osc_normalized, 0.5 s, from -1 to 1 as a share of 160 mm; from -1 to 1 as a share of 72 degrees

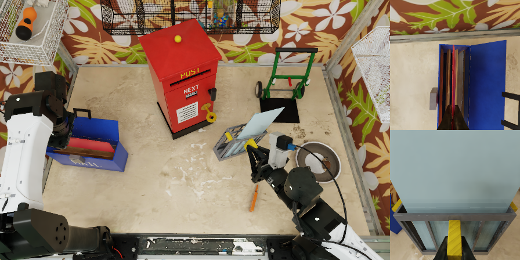R 262 -142 209, 85 48 -22, 40 -85 -34, 12. L 294 420 222, 13 42 -90, 99 -11 9, 3. Camera -5 10 855, 45 2 -89, 1 -100 -2

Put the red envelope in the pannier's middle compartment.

[0.000, 0.000, 0.000, 0.000, 0.000, 0.000, 1.00, 0.028, 0.010, -0.071, -0.009, 0.029, 0.001, 1.00]
